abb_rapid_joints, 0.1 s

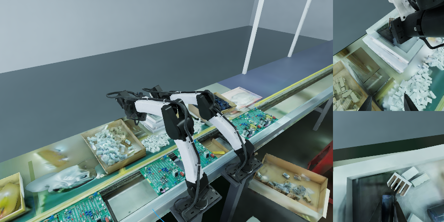R joints 17 145 128 -27 18 19, 643 -18 93, 74 -9 -67, -15 -99 -3, 16. L joints 12 113 98 -43 38 44, 498 155 187, 53 -52 -67, -70 -72 0, 42. Camera -310 550 824, 67 -48 -56, -58 -82 0
T_ROB_R: MoveAbsJ [16.8,145.3,127.6,-27.0,18.4,18.7], vmax, fine, tool0;
T_ROB_R: g_MoveTo 15.8;
T_ROB_L: MoveAbsJ [11.7,113.4,98.2,-43.0,38.4,44.4], vmax, fine, tool0;
T_ROB_L: g_MoveTo 41.9;

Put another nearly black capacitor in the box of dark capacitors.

T_ROB_R: MoveAbsJ [16.8,139.3,126.6,-26.5,18.4,18.6], vmax, fine, tool0;
T_ROB_R: g_MoveTo 9.5;
T_ROB_L: g_MoveTo 41.3;
